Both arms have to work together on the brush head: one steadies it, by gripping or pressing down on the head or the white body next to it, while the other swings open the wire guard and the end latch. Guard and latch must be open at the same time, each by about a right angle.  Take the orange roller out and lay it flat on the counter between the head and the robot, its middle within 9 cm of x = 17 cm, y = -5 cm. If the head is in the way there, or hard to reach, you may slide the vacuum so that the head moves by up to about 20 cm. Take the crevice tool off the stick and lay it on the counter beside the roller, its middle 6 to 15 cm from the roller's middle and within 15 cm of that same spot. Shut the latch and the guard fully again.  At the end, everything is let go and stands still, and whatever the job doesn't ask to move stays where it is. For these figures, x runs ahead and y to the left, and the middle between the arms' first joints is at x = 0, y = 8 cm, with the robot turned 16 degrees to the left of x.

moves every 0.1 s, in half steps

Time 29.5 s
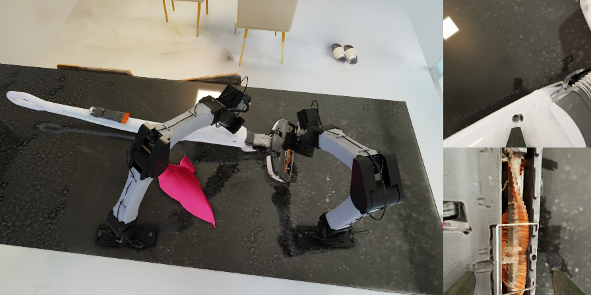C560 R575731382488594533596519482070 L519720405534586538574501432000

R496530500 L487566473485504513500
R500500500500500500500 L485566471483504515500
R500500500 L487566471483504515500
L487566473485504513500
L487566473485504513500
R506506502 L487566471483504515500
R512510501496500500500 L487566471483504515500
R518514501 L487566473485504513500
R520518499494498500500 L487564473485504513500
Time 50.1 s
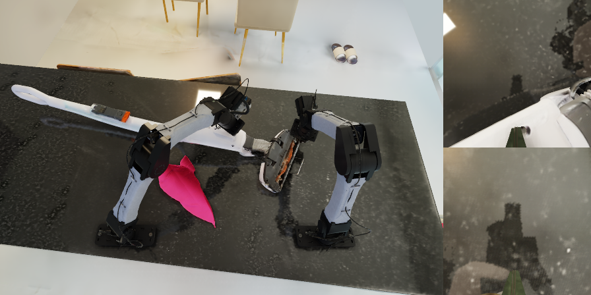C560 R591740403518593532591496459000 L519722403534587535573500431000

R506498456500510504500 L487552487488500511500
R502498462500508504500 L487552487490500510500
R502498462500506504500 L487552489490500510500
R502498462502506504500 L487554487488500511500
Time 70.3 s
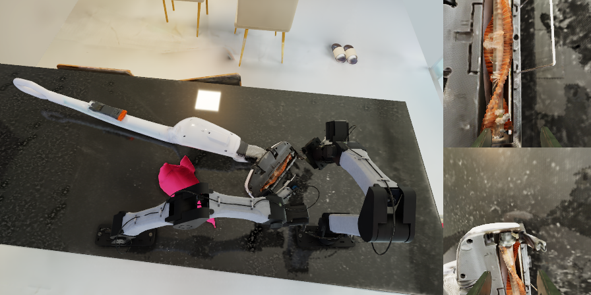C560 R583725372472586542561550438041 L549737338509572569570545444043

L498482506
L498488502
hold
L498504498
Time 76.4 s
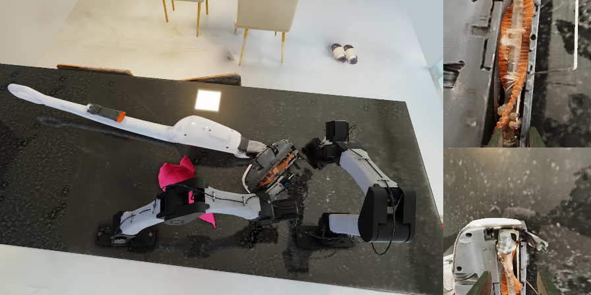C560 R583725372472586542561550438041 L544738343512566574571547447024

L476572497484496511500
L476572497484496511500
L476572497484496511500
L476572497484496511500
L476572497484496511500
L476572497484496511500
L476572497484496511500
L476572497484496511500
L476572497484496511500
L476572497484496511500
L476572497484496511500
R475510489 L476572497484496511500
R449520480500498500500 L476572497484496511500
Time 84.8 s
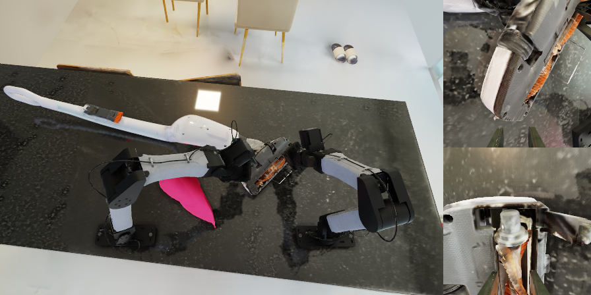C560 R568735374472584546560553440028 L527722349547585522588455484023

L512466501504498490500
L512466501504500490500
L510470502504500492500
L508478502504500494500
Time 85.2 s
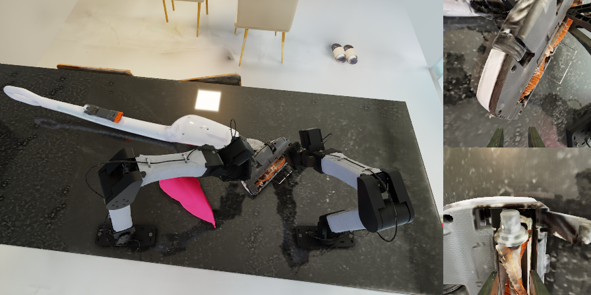C560 R568735374472584546560553440028 L527719349550584523587453484023

L508486502
L506492500
L504494500
L504494502
L504494502
L504494502
L504494502
L504494502
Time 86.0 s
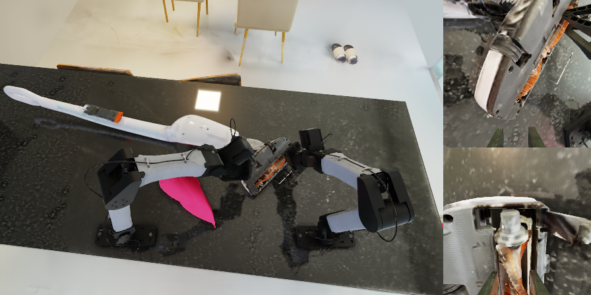C560 R568735374472584546560553440028 L528718350551583523586452484023

L504496502
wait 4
R506498502
R510494506
R516492507
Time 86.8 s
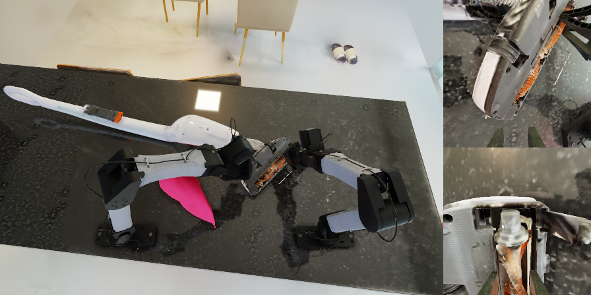C560 R568735374471584545560553440028 L528717350551583524586451484023

R517488511
R521482517
R525478523
R527470523506498498490
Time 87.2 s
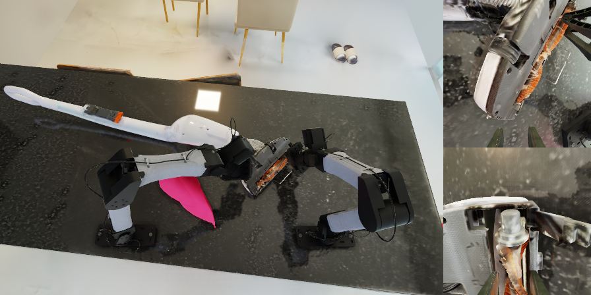C560 R570735374470585543559552438028 L528717350551583524586451484023

R529464521508498498490
R527452517510498498490
R525446513510500498490
R523442511510500498490
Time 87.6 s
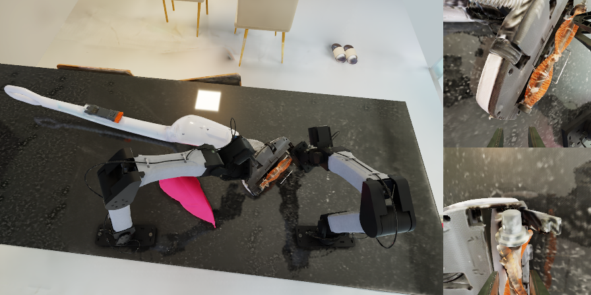C560 R573732372470586541560551438028 L528717350551583524586451484023

R521438513510500498490
R519430521514502499490
R517424525516502501490
R513436527516504501490
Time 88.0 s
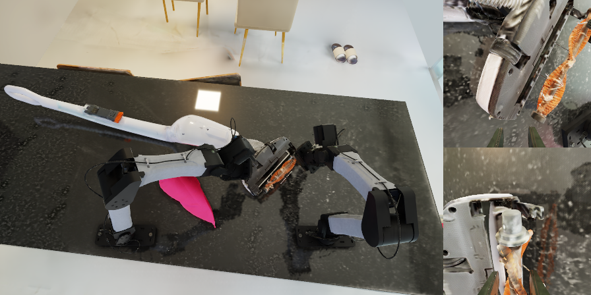C560 R576727369472587540562548438028 L528717350551583524586451484023

R507450530516502503490
R505462530512504503490
R505464528512504503490
R503464528512504503490
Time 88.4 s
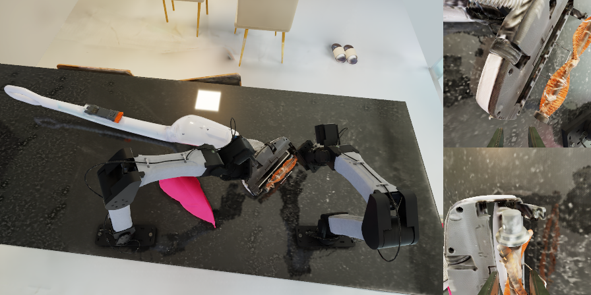C560 R577726369472587541562549439028 L528717350551583524586451484023

R503464528512504503490
R503470524510502504490
R501480516506502502490
R500490508
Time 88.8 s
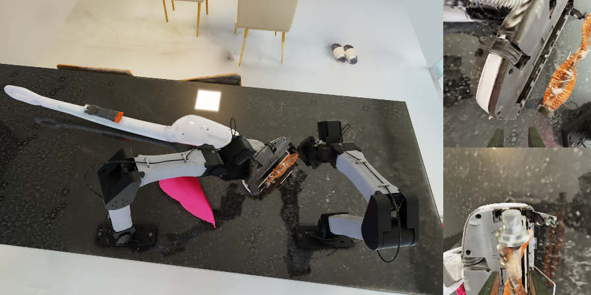C560 R577722372472585545561552440028 L528717350551583524586451484023

R498496504
hold
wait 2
R491502470490500494490
R483504441479500487490
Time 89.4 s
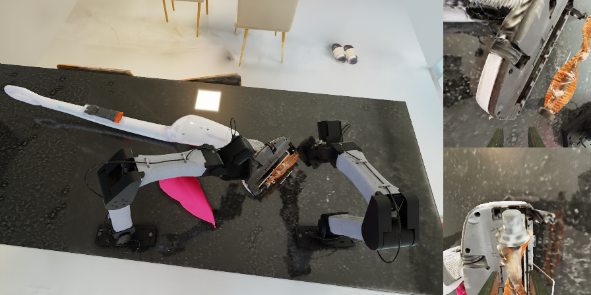C560 R576722369472587542562549439028 L528717350551583524586451484023

R485504441479500485490
R487502443481502481490
R491506434477504477490
R493506442481506479490
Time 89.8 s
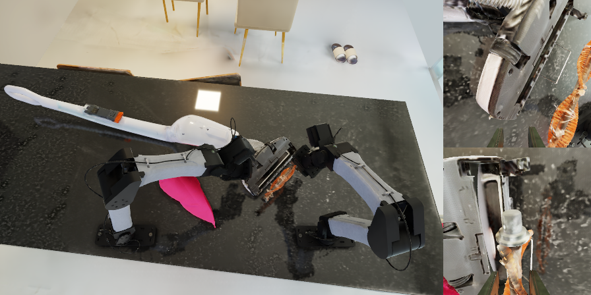C560 R572722357477593528567535435028 L528717350551583524586451484023

R495504442481508477490
R495506434477508475490
R495506444481506477490
R495506444481508477490
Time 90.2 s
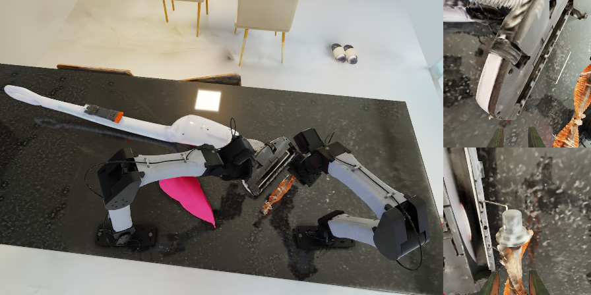C560 R570722348485598516570522432028 L528717350551583524586451484023

R495508434477506473490
R495512440479506475490
R498528452483508477490
R502538460485508479490
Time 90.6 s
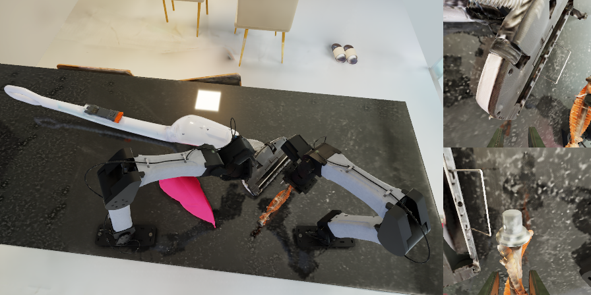C560 R566723338494600505572508431028 L528717350551583524586451484023

R508536468487506481490
R517548473489506482490
R521556477491504484490
R523560477493502484490
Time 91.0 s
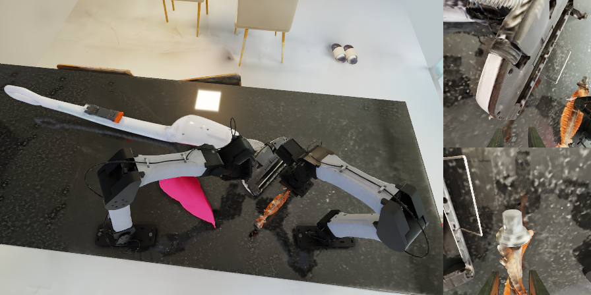C560 R565727336495600502570505429028 L528717350551583524586451484023

R523548479493502484490
R523542481493500484490
R523542483493500484490
R523544483493500484490
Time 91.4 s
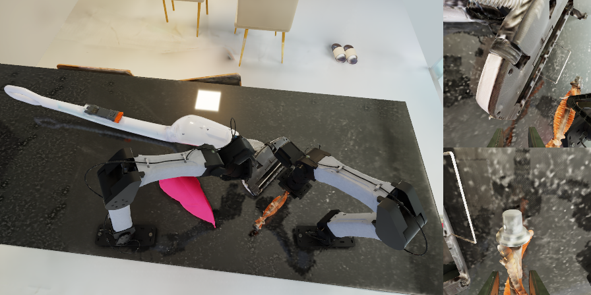C560 R565730336496600502570504429028 L528717350551583524586451484023

R523544481495500484490
R523544483495500484490
R525544481495500484490
R525538481493500484490
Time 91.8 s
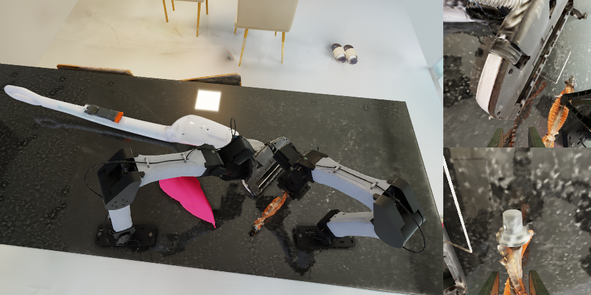C560 R564733336496600502570505429028 L528717350551583524586451484023

R527532481493500484490
R525528483495498486490
R523526483495498486490
R525526483495498486490
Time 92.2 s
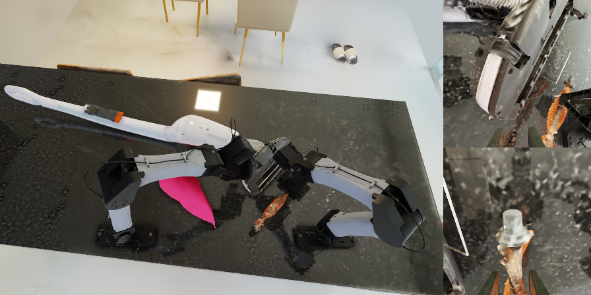C560 R565734335497600502570503429028 L528717350551583524586451484023

R525524483495498486490
R519518487495498488490
R512510493498500492490
R506506496
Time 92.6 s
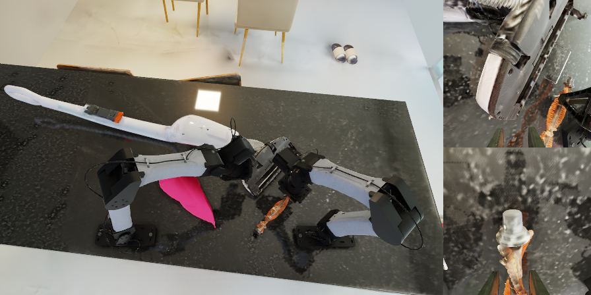C560 R567736334502600500570499429028 L528717350551583524586451484023

R504504496
hold
hold
hold
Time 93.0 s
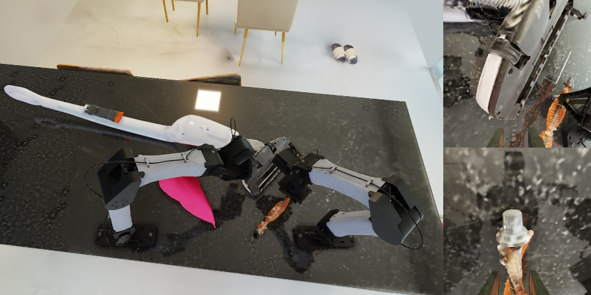C560 R567737334503600500570498429028 L528717350551583524586451484023

R500506498
R500512498
R500512500
R498512502
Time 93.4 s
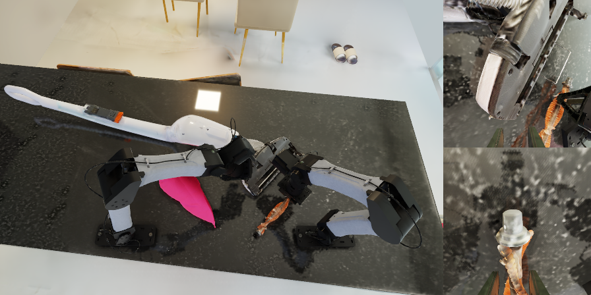C560 R568738333503600499570497429028 L528717350551583524586451484023

R498514502
R498512502
R500512500
R498512502
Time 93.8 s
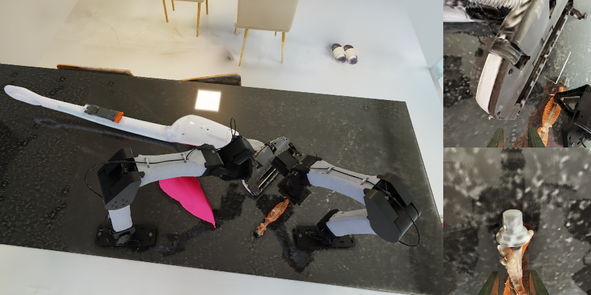C560 R568740333503600499570498429028 L528717350551583524586451484023

R498512502
R500500500
R500500500
hold
hold
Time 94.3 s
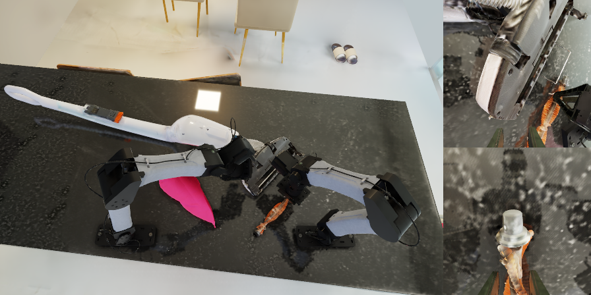C560 R568741334503600500570498429028 L528717350551583524586451484023

R500500500500500500515 L504514498500502498477
R500500500500500500515 L510528496500502498477
R500500500500500500513 L508546492500504500495
L501568486498504504500
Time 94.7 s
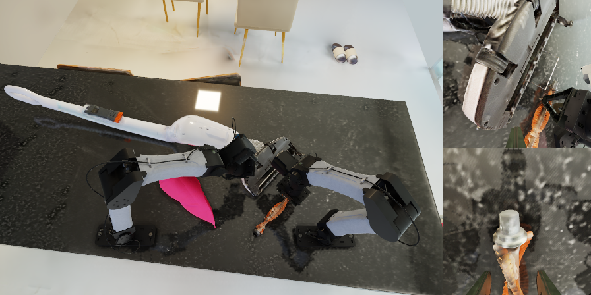C560 R568741334503600500570498429042 L532717352556578526583446482000

L497578482496504506500
L497578478496506508500
R500484500 L493572478496506508500
R498468500 L491568478496506506500
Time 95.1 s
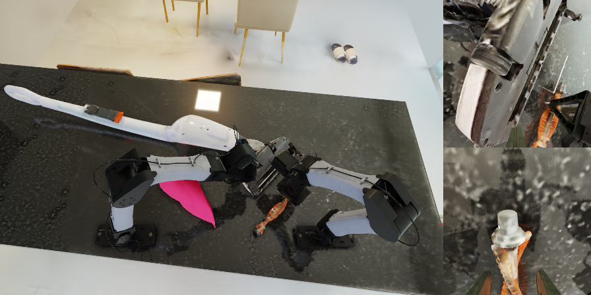C560 R568741333504600498570496429042 L534724351558577526582445481000

R496452506 L485562481496504506500
R487438521508500508500 L481560481496502508500
R492446534521500515500 L479556481496502510500
R502460542529498521500 L481554481496502510500
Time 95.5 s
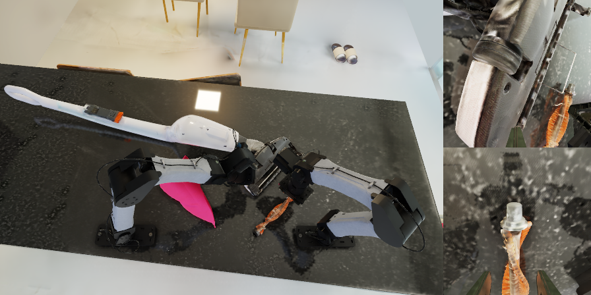C560 R569734334502600501570499428042 L534729350558577525581445480000

R516476547535496524500 L479554483496502508500
R528492545535494522500 L479554483496502508500
R532502535531492519500 L477554483494502510500
R525504527527488517500 L477552483494502510500
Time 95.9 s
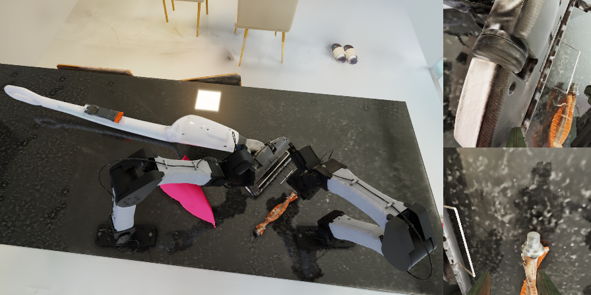C560 R573733341490597521567522429042 L535731350560576525580444480000

R517502521523488515500 L475556481495502512500
R507500512515488511500 L473554483495500512500
R502498510513488511500 L471556483495500514500
R503498512513490511500 L469558485495500514500
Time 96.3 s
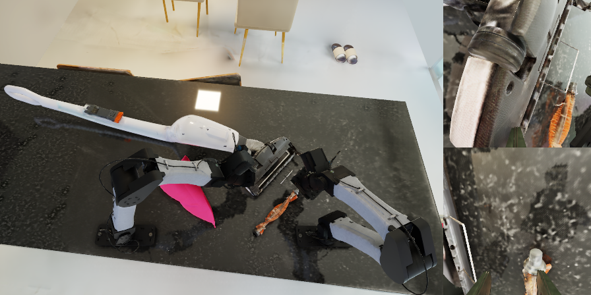C560 R576734344485594529567532433042 L535731350561575525579443479000

R503498514513492511500 L469560485495500514500
R503498514513492511500 L467562484495500514500
R503498512515492511500 L465564486495500516500
R502498510513492511500 L465564486495500518500
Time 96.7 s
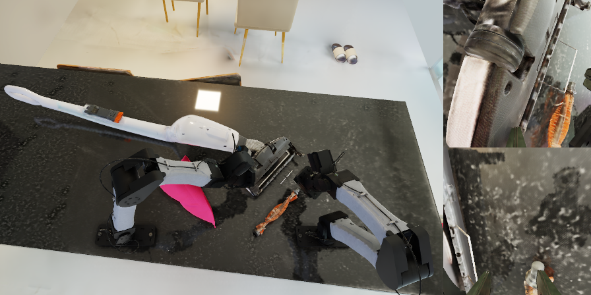C560 R578735346481592535566538435042 L536732350562574525578442478000

R498496506508492510500 L463564486495498518500
R494496504506492508500 L463564486495498518500
R492494502504494506500 L463564486495498518500
R494494502504494504500 L463562488495498518500
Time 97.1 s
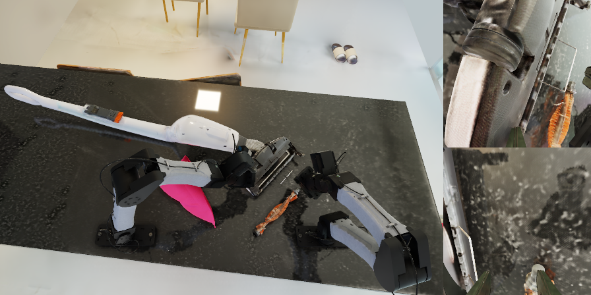C560 R578735347479591536566541437042 L536732349563574524578441478000

R494494502504496504500 L463562488495498518500
R494494502504496504500 L463560490495498518500
R496496502 L463560490495498518500
L463560490495498518500
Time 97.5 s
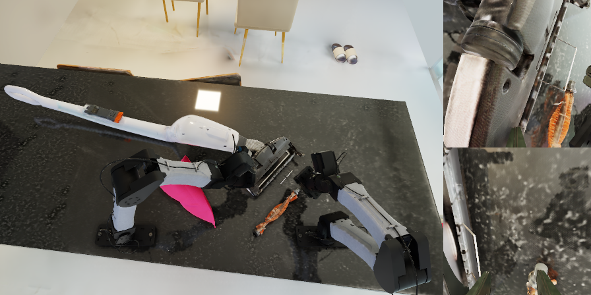C560 R577734347477590537567542439042 L536732349563574524578441478000

L463560490495498518500
L461560490495498518500
L461560490495498518500
R492508508500500500460 L461558490495498518500
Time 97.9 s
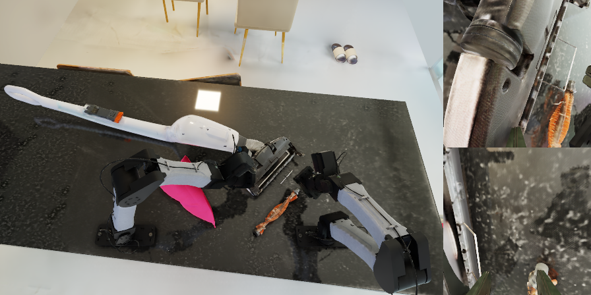C560 R577734347476589538567543440029 L536732349563574524578441478000

R483518517500500500460 L461558490495498518500
R477526519498502500483 L461558490495498518500
R475534511492502498500 L461558490493498518500
R475530511492504498500 L463558490493496518500
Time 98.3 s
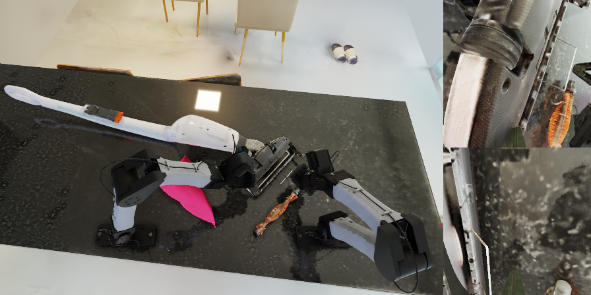C560 R573737351474589538567545441000 L536732349563574524578441477000

R477520517496506496500 L463558490493498518500
R479504521496506496500 L463558490495498518500
R477486525498508496500 L463558490495498518500
R474466537502506496500 L463558490493498518500
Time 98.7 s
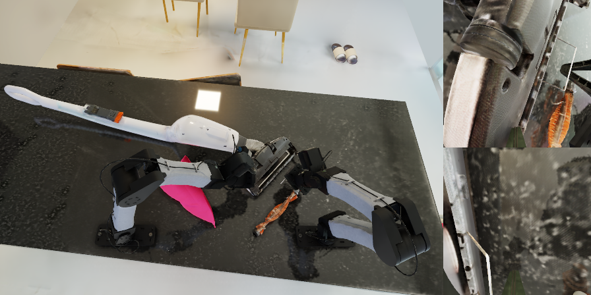C560 R569740352475590535568542440000 L536732349563574524578441477000

R470454543504506498500 L463558490493498518500
R470454543500506496500 L463558490495498518500
R464450548498504498500 L468550492495498516500
R462452548498504496500 L470548491495496516500
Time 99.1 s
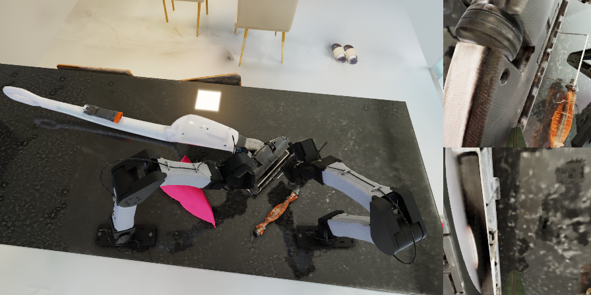C560 R565735357476592532568539438000 L536733348563574524578441477000

R466460542496502496500 L470548493497496516500
R470470537 L470548493497496516500
R472476535 L468548496495496516500
R475482529 L468548496495496516500
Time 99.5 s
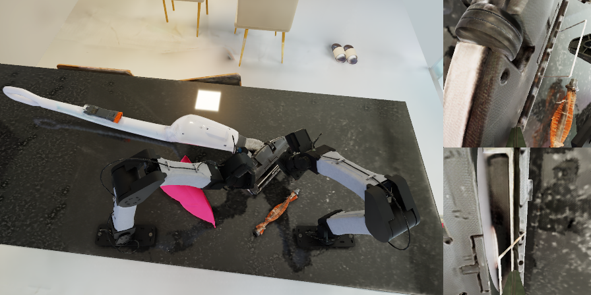C560 R561732361477593529569537437000 L536733348563574524578441477000

R479488525 L470548495497496516500
R481490525504504496500 L470548493497496516500
R481492527504504498500 L470548493495496516500
R483490525504504498500 L468548496497496516500
